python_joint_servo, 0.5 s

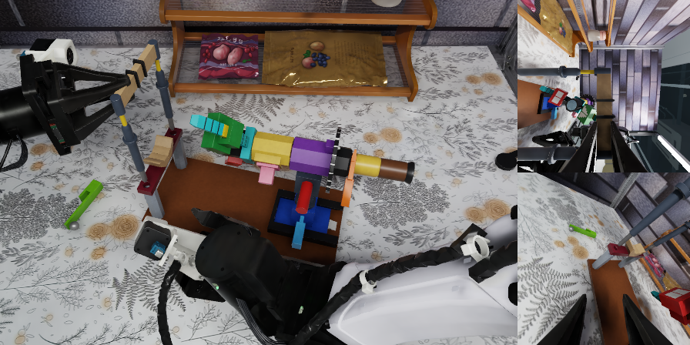R joints 68 103 42 34 26 -25, 240 85 86, 72 56 -41, 69 -47 56, 50. L joints 2 82 39 44 71 -92, 337 157 254, 35 -94 0, 1 1 100, 20. Camera -30 4 590, 59 -2 -81, -2 -100 1
right.servo_j([1.188, 1.793, 0.739, 0.588, 0.462, -0.431])
right.gripper.move(0.050)
left.servo_j([0.035, 1.439, 0.683, 0.776, 1.247, -1.605])
left.gripper.move(0.020)

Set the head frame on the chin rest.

right.gripper.move(0.049)
left.servo_j([0.035, 1.447, 0.668, 0.800, 1.250, -1.604])
left.gripper.move(0.000)
